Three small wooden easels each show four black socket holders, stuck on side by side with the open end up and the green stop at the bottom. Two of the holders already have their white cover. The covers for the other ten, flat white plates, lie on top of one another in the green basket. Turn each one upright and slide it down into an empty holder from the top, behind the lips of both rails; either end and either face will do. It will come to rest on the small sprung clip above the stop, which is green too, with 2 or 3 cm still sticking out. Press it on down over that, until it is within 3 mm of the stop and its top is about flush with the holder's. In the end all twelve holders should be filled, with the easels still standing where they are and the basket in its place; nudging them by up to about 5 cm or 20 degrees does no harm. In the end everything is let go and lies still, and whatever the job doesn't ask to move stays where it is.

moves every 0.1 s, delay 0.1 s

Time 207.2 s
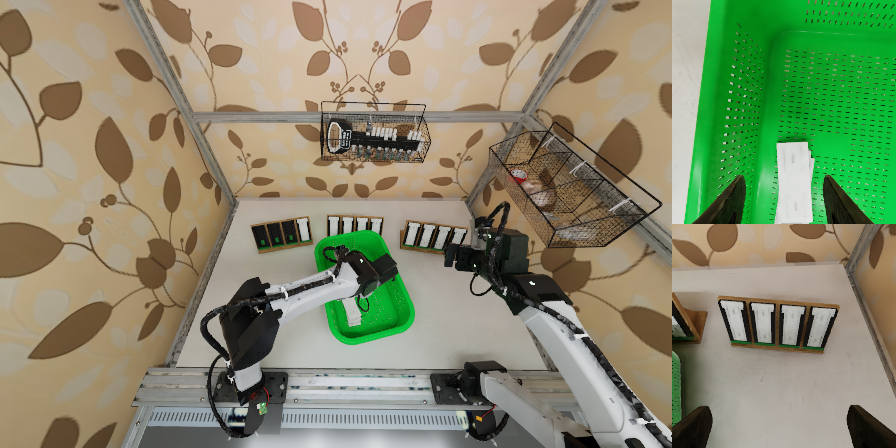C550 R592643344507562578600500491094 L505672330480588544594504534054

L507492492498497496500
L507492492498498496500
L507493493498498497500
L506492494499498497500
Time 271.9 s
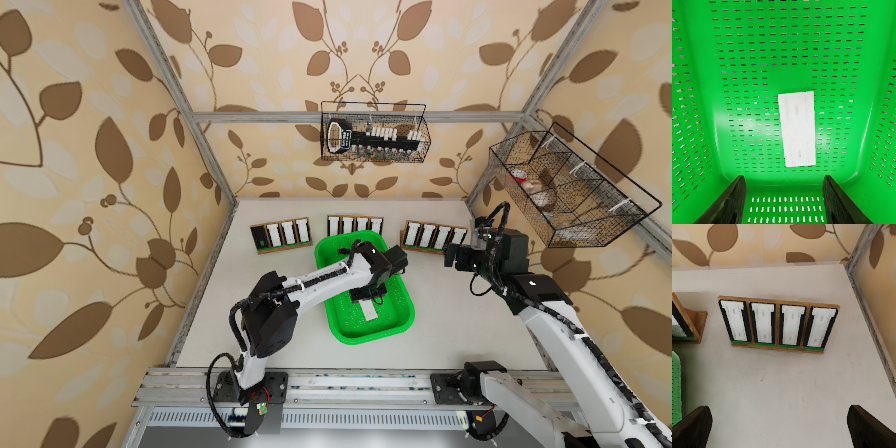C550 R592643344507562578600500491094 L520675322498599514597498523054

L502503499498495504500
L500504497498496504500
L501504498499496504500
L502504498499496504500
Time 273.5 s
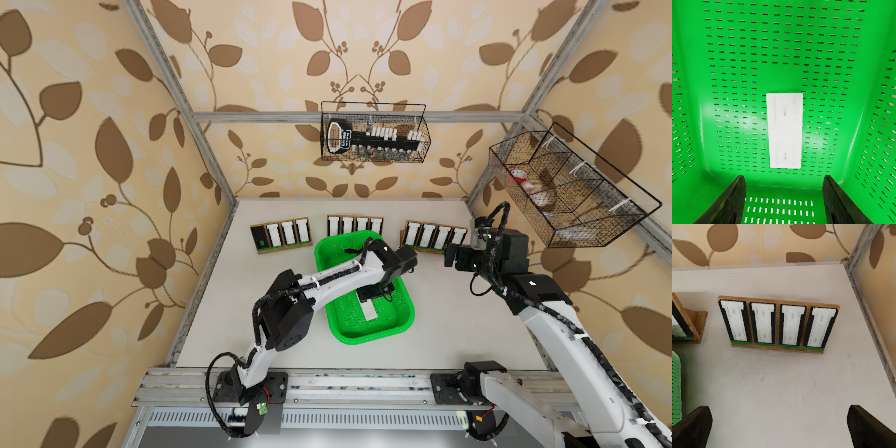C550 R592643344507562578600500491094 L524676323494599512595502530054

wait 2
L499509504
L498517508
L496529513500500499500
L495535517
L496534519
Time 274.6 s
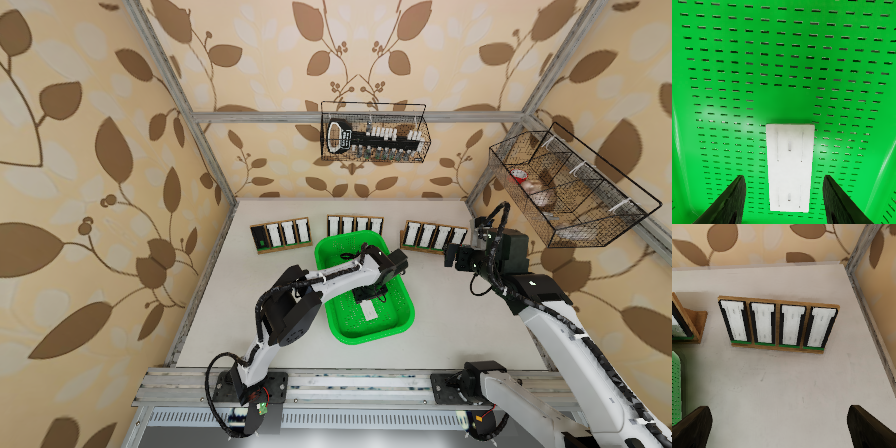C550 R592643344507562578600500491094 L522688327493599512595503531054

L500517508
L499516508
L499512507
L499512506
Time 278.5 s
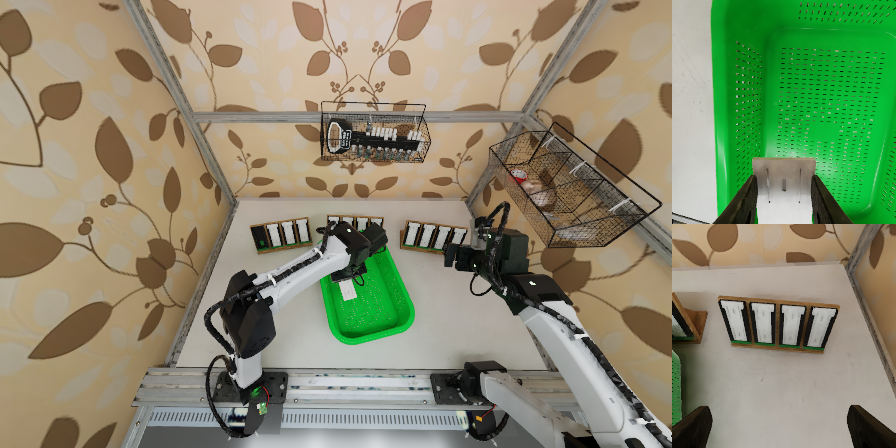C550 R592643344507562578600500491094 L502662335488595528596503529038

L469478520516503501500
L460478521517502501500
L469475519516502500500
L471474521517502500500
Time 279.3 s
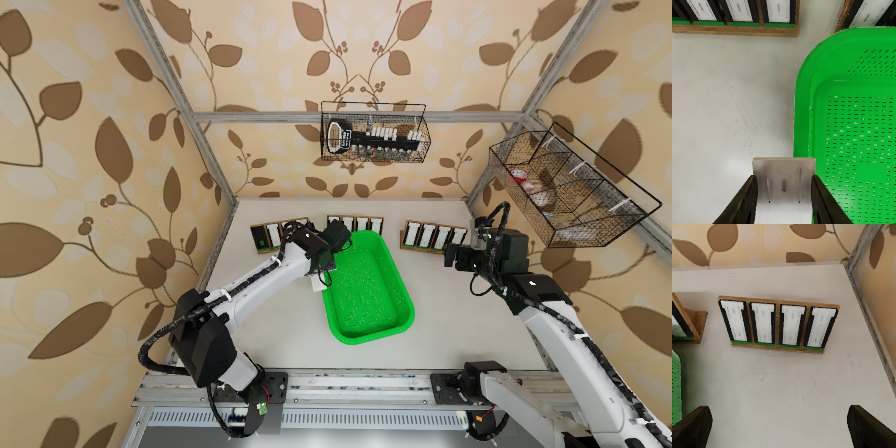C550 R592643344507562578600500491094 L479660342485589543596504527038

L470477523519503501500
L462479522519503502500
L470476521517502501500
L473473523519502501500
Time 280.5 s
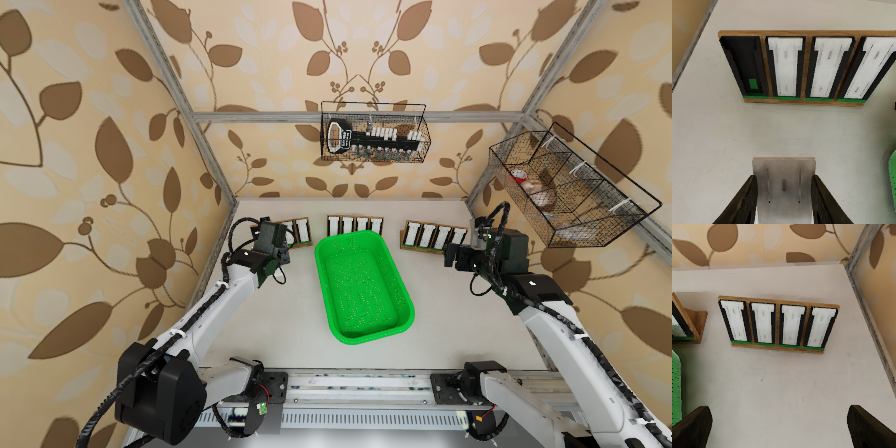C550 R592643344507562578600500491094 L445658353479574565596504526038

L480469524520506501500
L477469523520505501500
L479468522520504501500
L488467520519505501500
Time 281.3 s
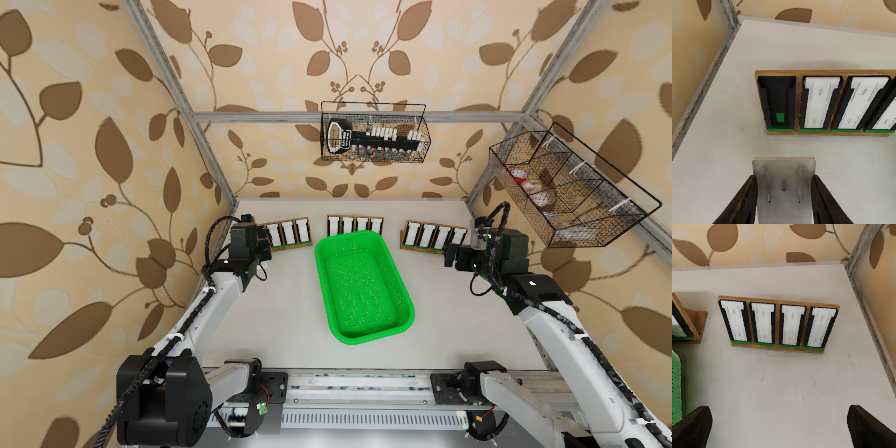C550 R592643344507562578600500491094 L431657359481564574597503523038

L493470513515503501500
L494470513515502501500
L494469513515502501500
L495470512514502501500
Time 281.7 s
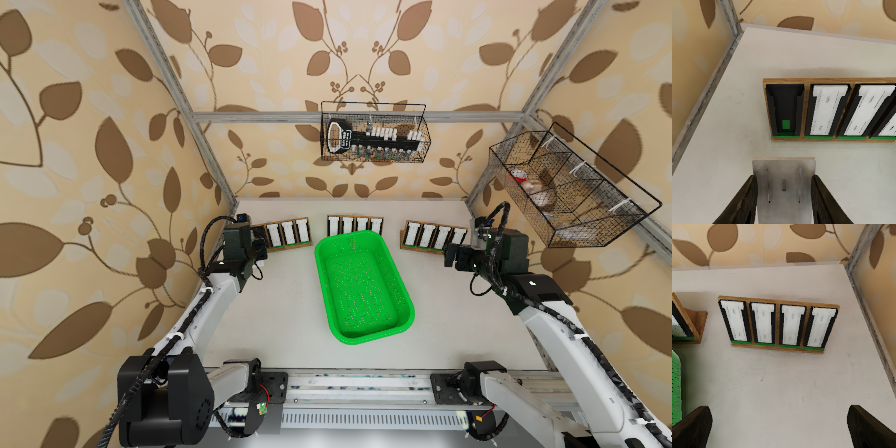C550 R592643344507562578600500491094 L428657360482562576598502522038

L497471511513502501500
L499472510513502501500
L501473510512501501500
L501474509512501501500
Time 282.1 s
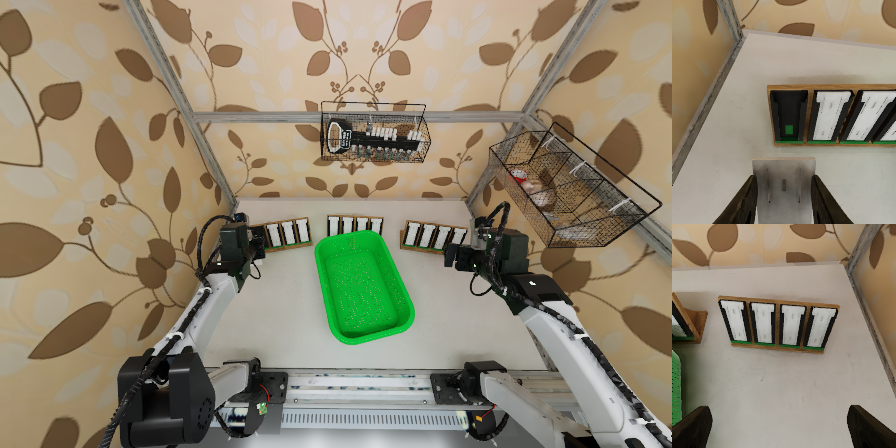C550 R592643344507562578600500491094 L427656361482560578598502521038

L500473509512501501500
L500473509512501501500
L500475508510501501500
L500479506508500501500
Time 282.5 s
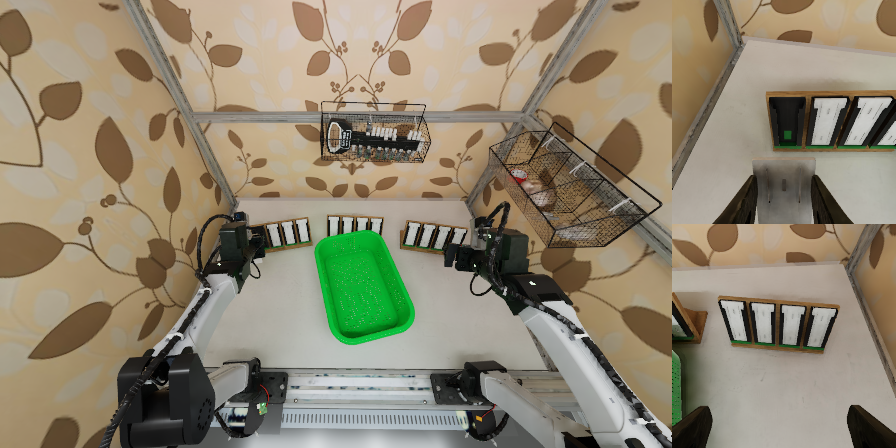C550 R592643344507562578600500491094 L427654362482557580598501521038

L500486504505500500500
L500492503503500500500
L500495502
L500496501
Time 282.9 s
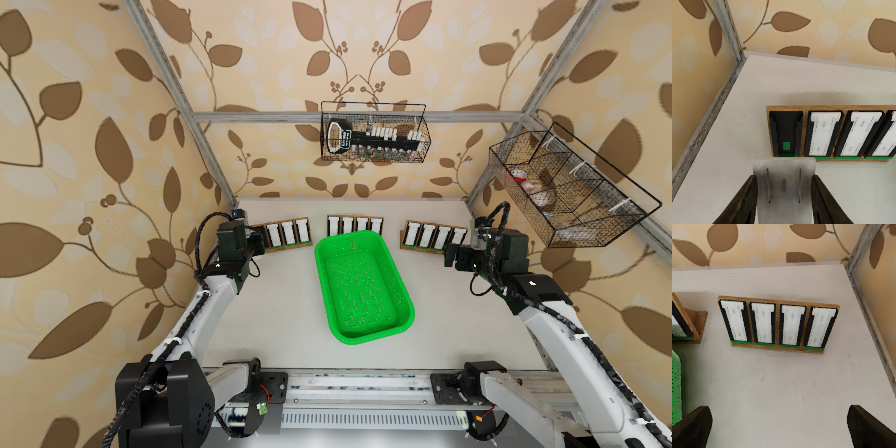C550 R592643344507562578600500491094 L427650363482553583598501520038

L500497500
L500498500
L500498500
hold
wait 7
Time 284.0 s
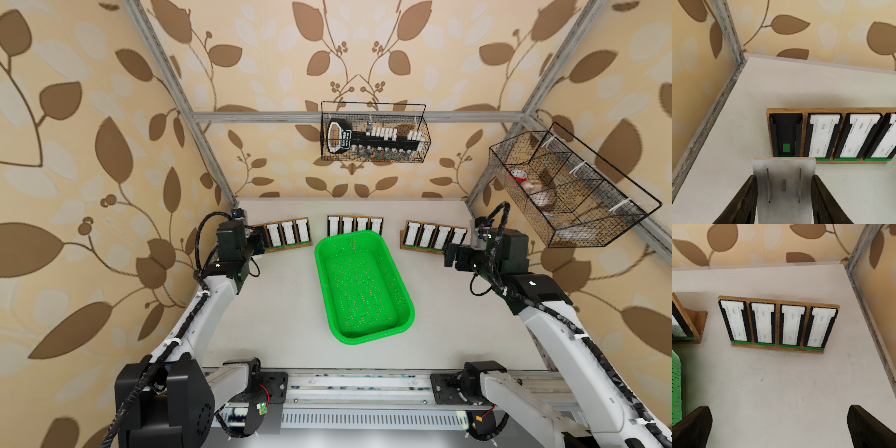C550 R592643344507562578600500491094 L427650363482552584598501520038

hold
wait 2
L497494513504500501500
L494487527509500502500
L495487526509500502500
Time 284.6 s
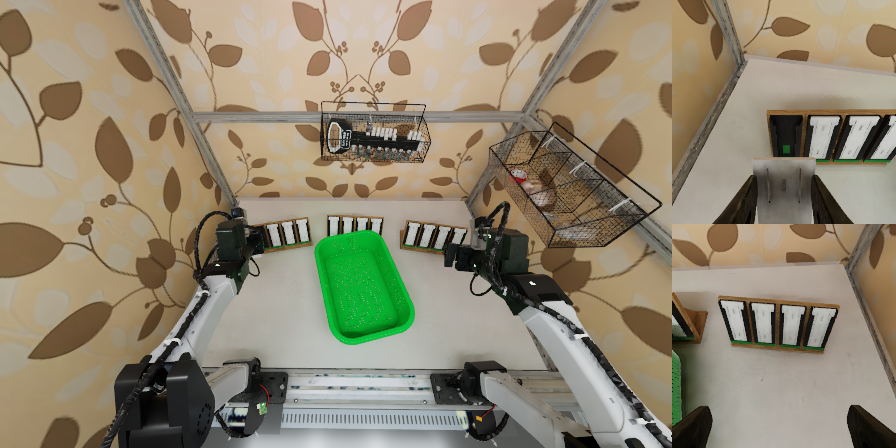C550 R592643344507562578600500491094 L427648364482551584598500521038

L495487533511501502500
L494485536512501503500
L493482540514501503500
L493480542515501503500
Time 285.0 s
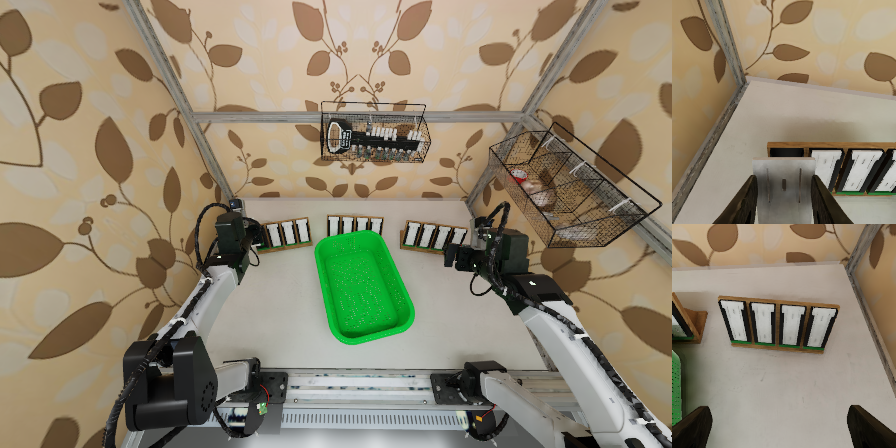C550 R592643344507562578600500491094 L425644373481542589598500521038

L494480540515501503500
L494480538515501503500
L496485530513501503500
L497495522510501503500
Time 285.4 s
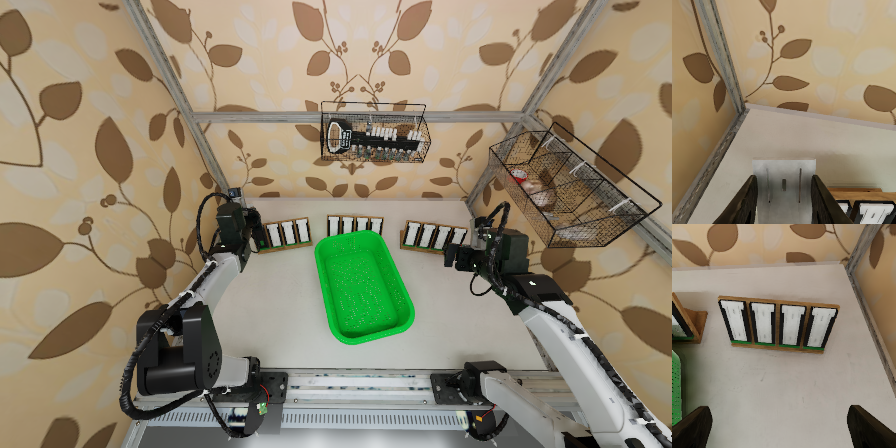C550 R592643344507562578600500491094 L422640384481531593598499521038

L498504517508501502500
L498509515506501502500
L499512512504501502500
L500514508
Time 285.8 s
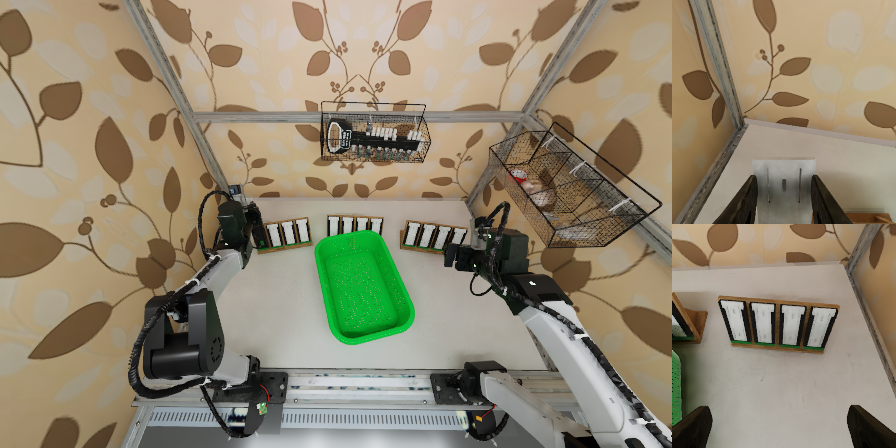C550 R592643344507562578600500491094 L422639389480523595598499520038

L500516505
L500520503
L501525502
L501528501
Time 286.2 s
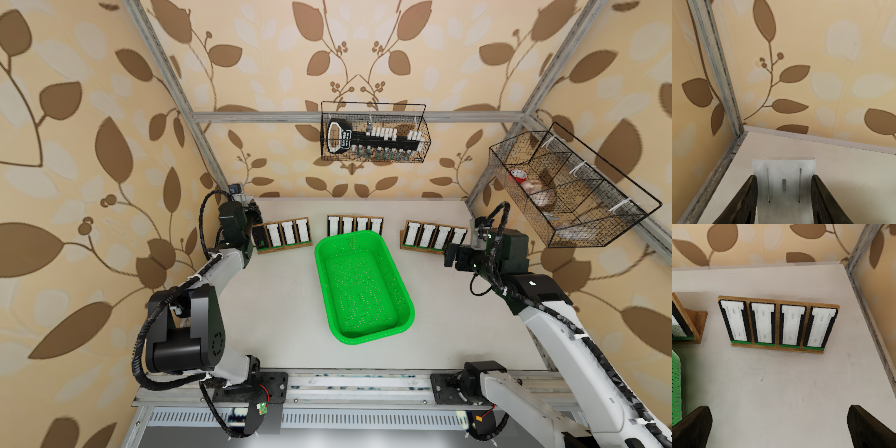C550 R592643344507562578600500491094 L421638391480519596598499520038

L501527501497501500500
L501523500
L501520500
L501520500
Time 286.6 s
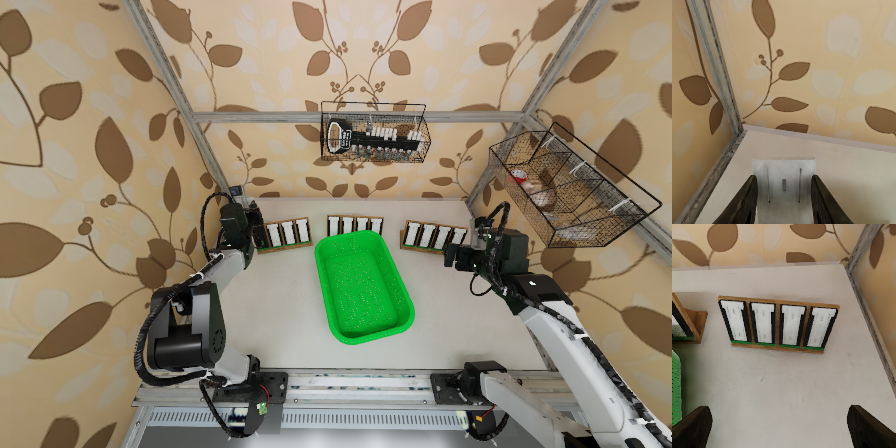C550 R592643344507562578600500491094 L421640391481519596598499520038

L501521500497500500500
L501521499497500500500
L500519499497500500500
L500512500
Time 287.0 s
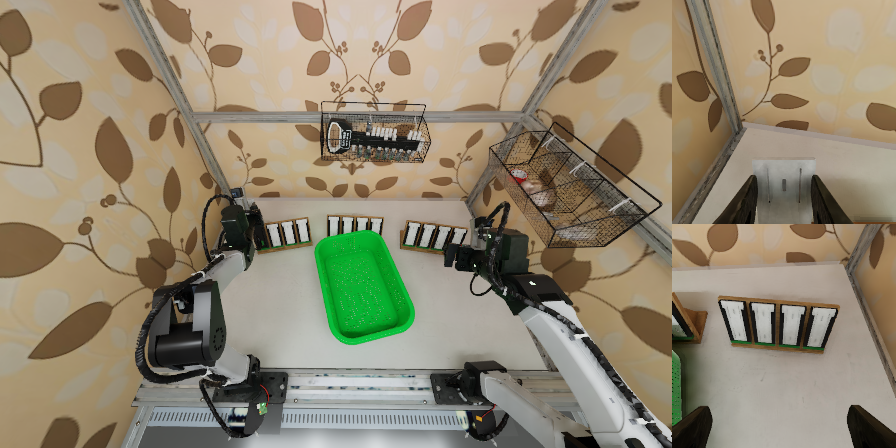C550 R592643344507562578600500491094 L421643391481521596598499520038

L500502501
L501498501
hold
hold
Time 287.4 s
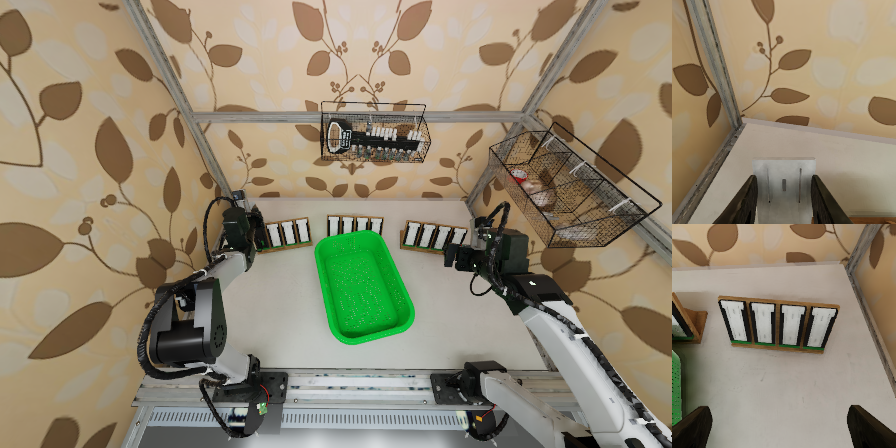C550 R592643344507562578600500491094 L421645391481521596598500520038

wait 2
L500504500
L500508501
L500512501
L500515502
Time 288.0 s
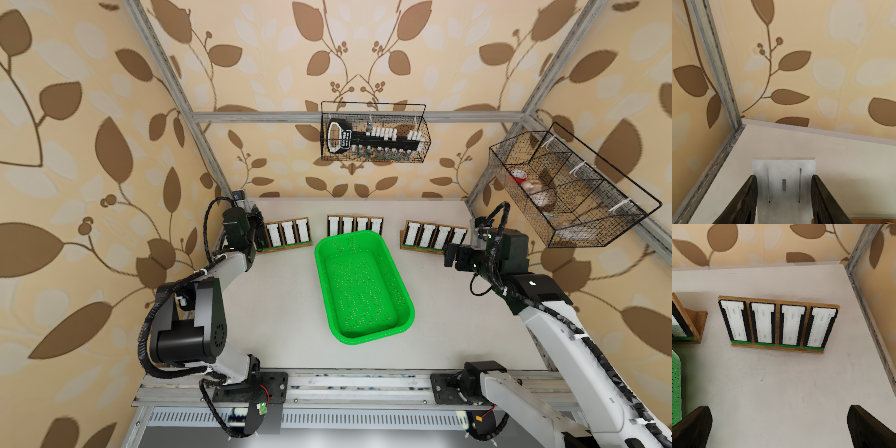C550 R592643344507562578600500491094 L421645391481521596598500520038

L500515501
L500513500
L501515496
L501518492
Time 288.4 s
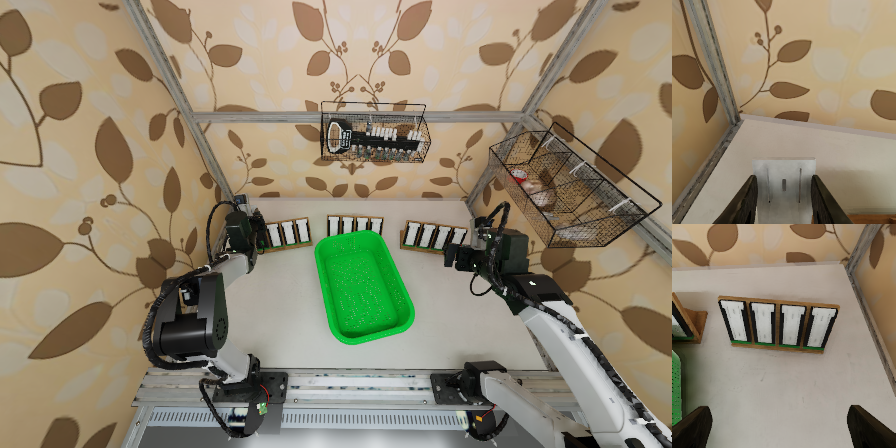C550 R592643344507562578600500491094 L422650391481522596598500519038

L501515493
L500512495
L500511496
L500513495
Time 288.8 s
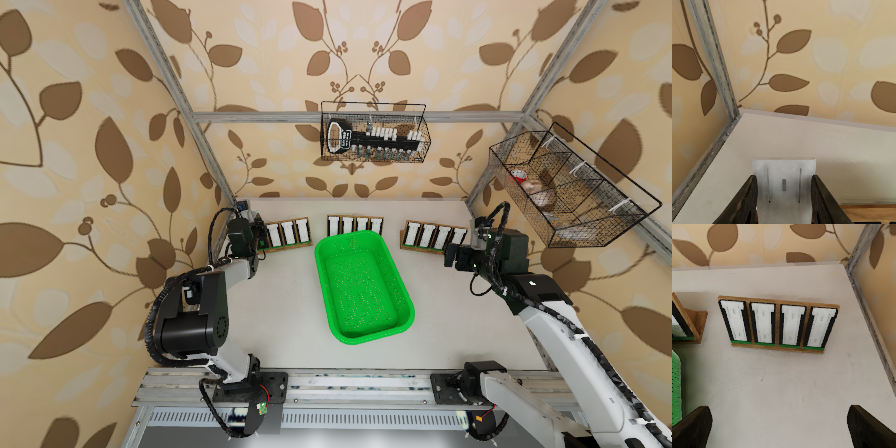C550 R592643344507562578600500491094 L422655389482521596598499519038

L500514495
L500511496
L499508497
L499509497
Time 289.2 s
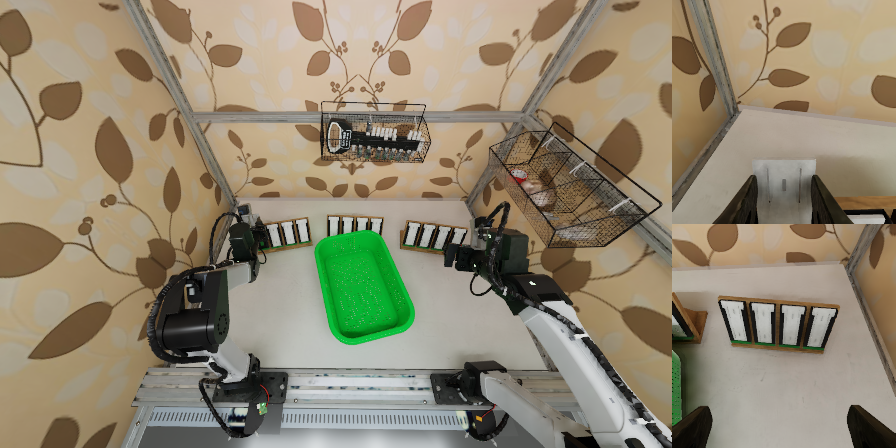C550 R592643344507562578600500491094 L422658388482521596598499518038

L499511496
L499512496
L498511496
L498509497
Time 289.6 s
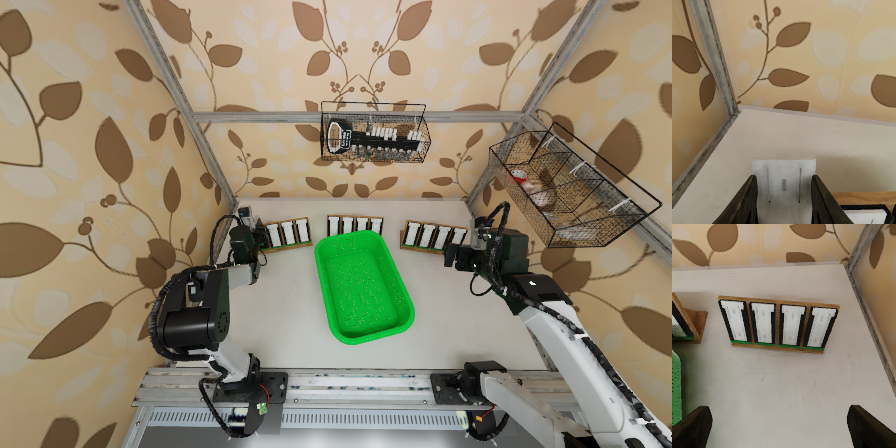C550 R592643344507562578600500491094 L422659387482519596598499518038

L498509498497499500500
L499509498497499500500
L499509498497499500500
L499509498497499500500
L498509498497499500500
L498509498497499500500
L499509498497499500500
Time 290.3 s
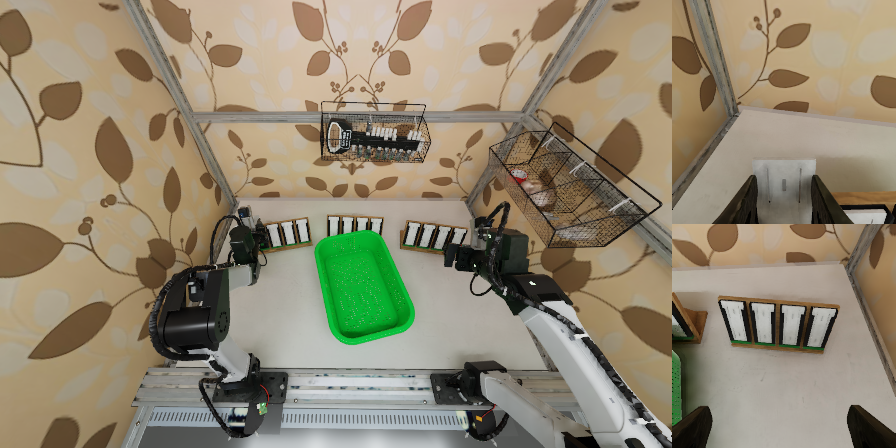C550 R592643344507562578600500491094 L422659387482519597598499518038

L499508498497499500500
L500508498497499500500
L499508498497499500500
L499508498497500500500
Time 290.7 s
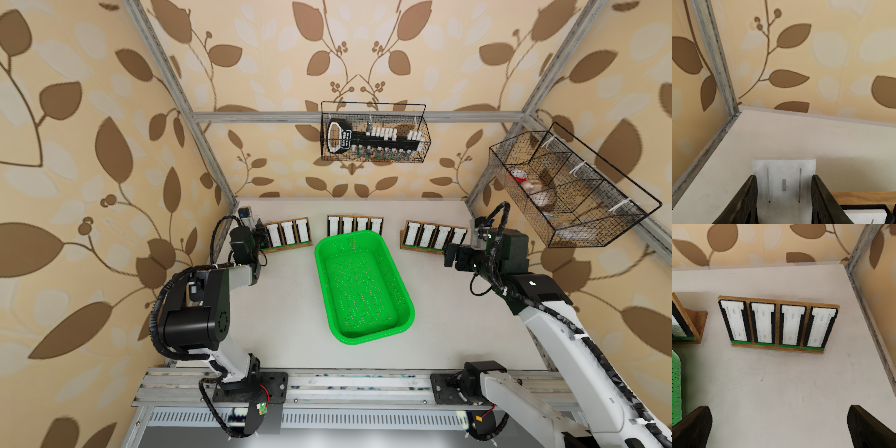C550 R592643344507562578600500491094 L422659387482519596598499519038

L499506499
hold
L500492502
L500492502
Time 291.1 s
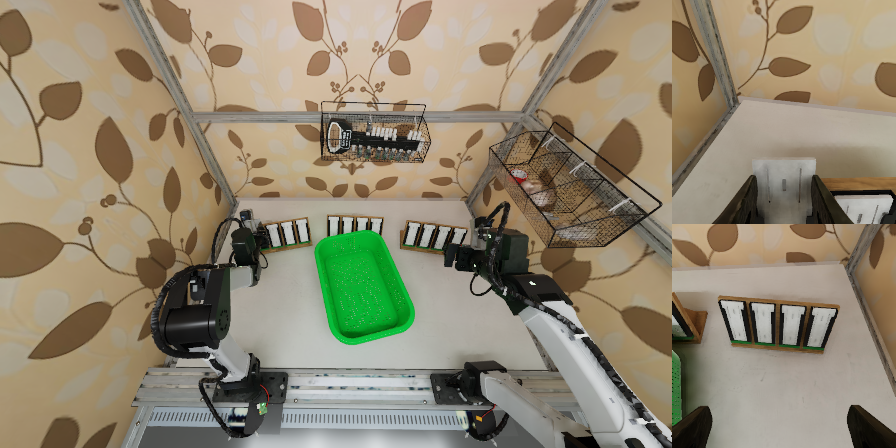C550 R592643344507562578600500491094 L422663386482523596598500519038

L500492502
L500492502
L500493502
L500493502
L500493502
L500493502
L500493502
L500493501
L500493501
L500493501
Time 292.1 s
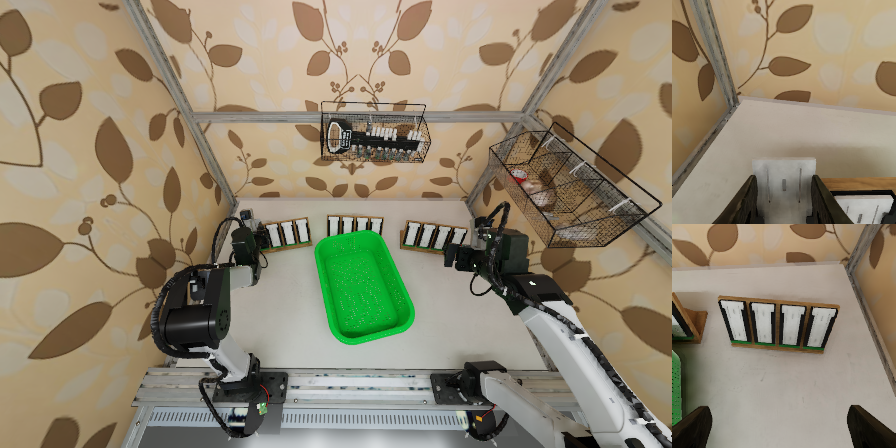C550 R592643344507562578600500491094 L422663386482523595598500519038

L500493501502499500515
L500494501502499500515
L500494501502500500510
L500495500
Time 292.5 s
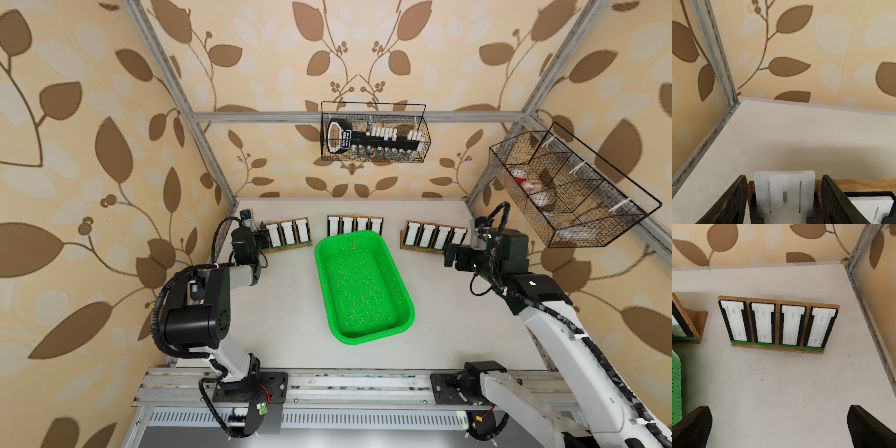C550 R592643344507562578600500491094 L422663386482523595598500519052

L500495500
L500496500
L499484502495498499500
L499472504489497498500
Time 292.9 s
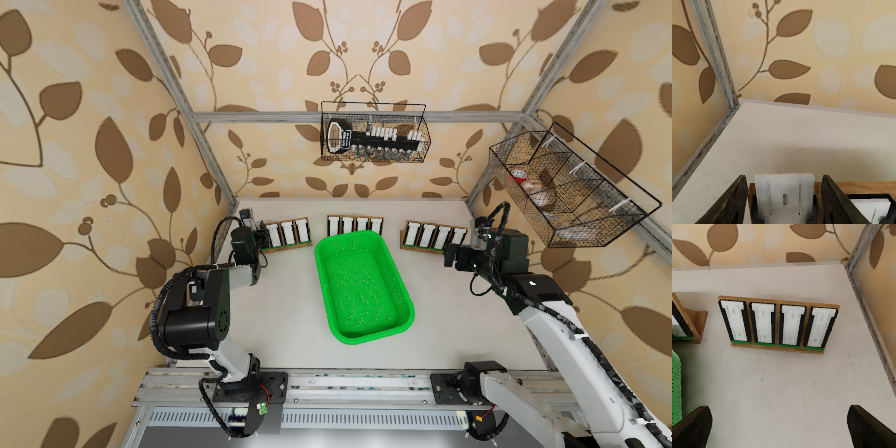C550 R592643344507562578600500491094 L422661386481523596598500519052

L499468503490497498500
L500480500491498498500
L501512495489499497471
L501530495487499497471
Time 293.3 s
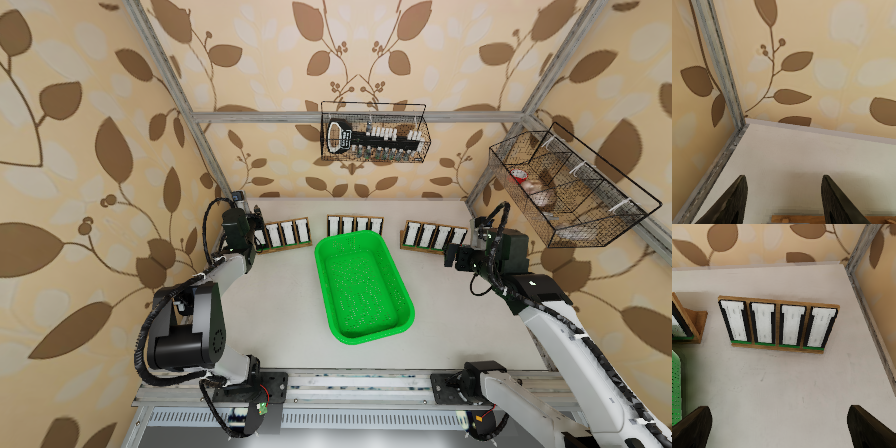C550 R592643344507562578600500491094 L421644389479522595598501521046

L502528496490500497484
L502520498493500498500
L502516499495500498500
L503515499496500498500
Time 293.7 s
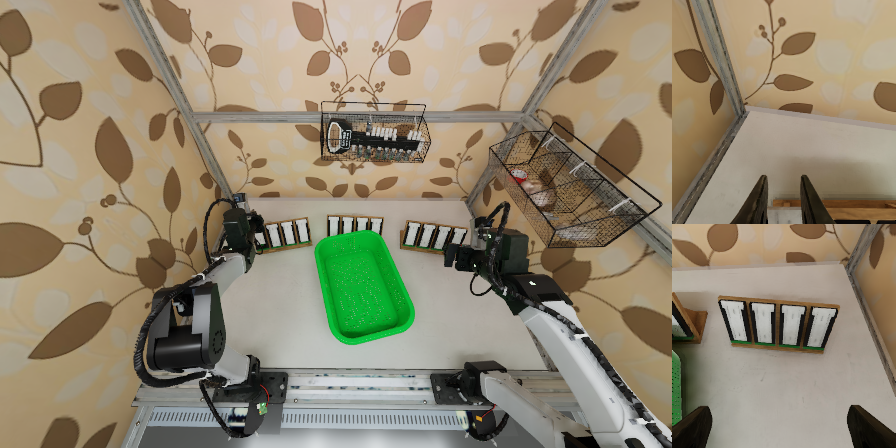C550 R592643344507562578600500491094 L421648388479528594598501521024

L501522505497500498500
L498530511497500499500
L498535509
L500531504
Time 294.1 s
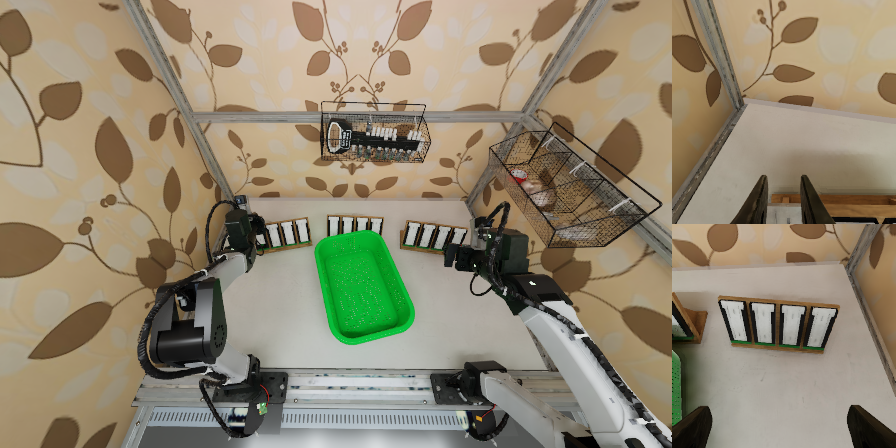C550 R592643344507562578600500491094 L421654389480533592598501521024

L502522498
L502520494504500500500
L502516496
L501519495
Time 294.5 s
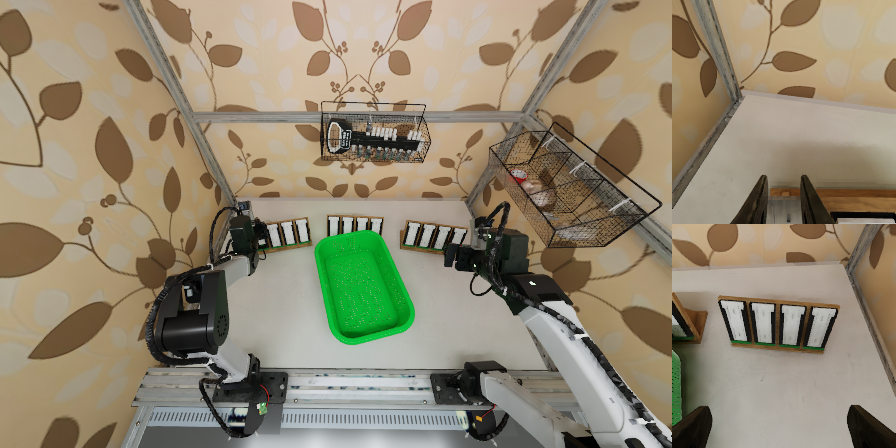C550 R592643344507562578600500491094 L421660389479532593598501521024

L501523494
L501526493
L501527493497500499500
L501529493495500499500
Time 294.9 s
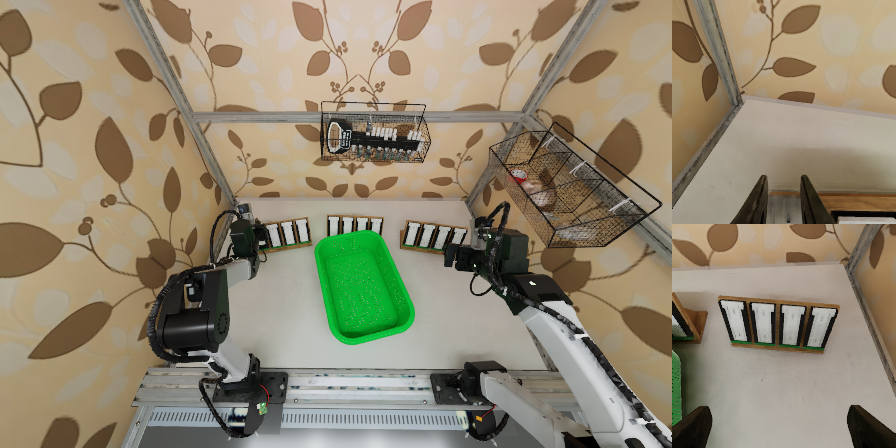C550 R592643344507562578600500491094 L421660388479527594598500522024

L501532492494500499500
L502534491494500499500
L502531491495500500500
L502526493496500500500
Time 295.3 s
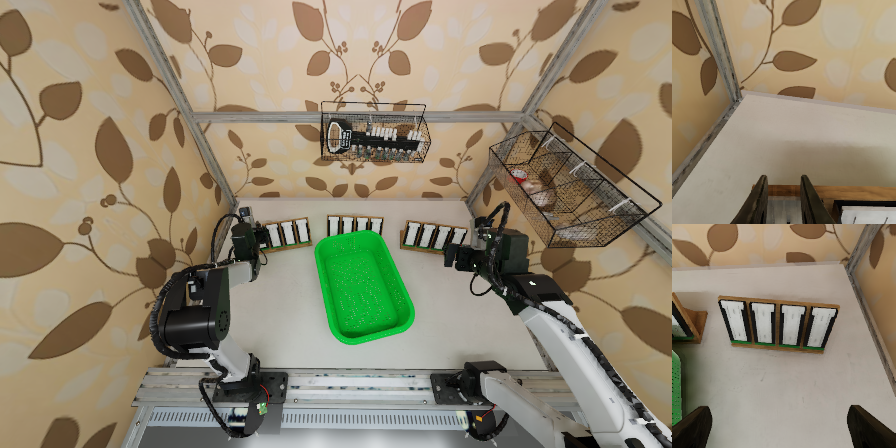C550 R592643344507562578600500491094 L421664387479528594598500522024

L502519495497500500500
L502520495496500500500
L502520495496500500500
L502520495496500500500
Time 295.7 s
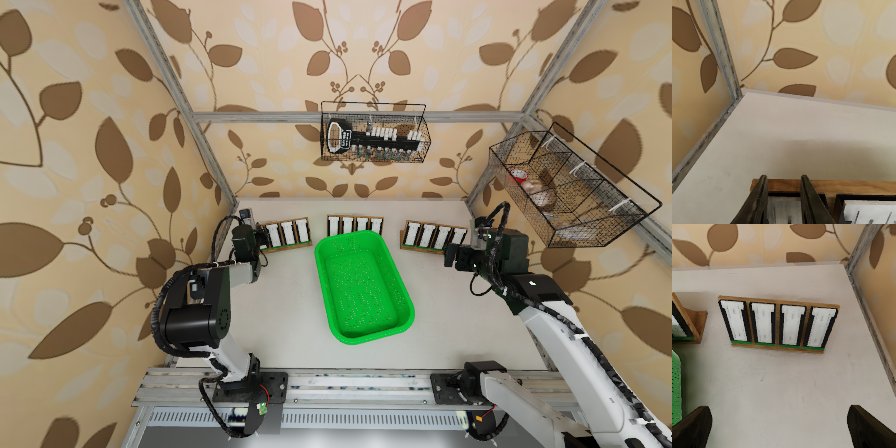C550 R592643344507562578600500491094 L421664387479528594598500522024

L502520494496500500500
L502519495495500500500
L502519495494500499500
L502519495493501499500
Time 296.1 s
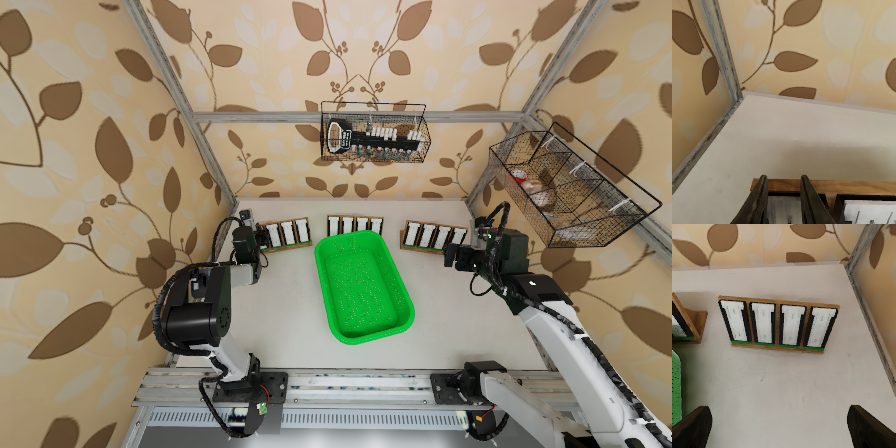C550 R592643344507562578600500491094 L421664387478526594597500522024

L502518495493501499500
L502518495493501499500
L500504496493500499500
L500490497493500499500
L502474487491500499500
L504458478490501498500
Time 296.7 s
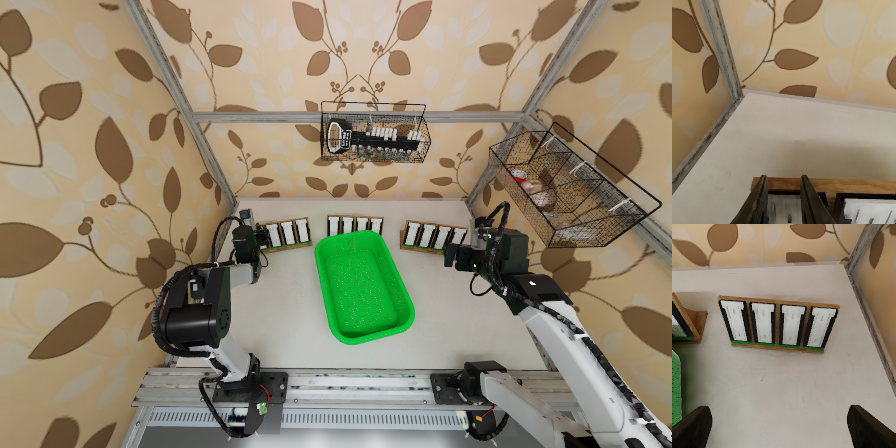C550 R592643344507562578600500491094 L421664386478529593597500523024

L507457467490501498500
L508455465494501498500
L509455469499500498500
L507460474501500499500
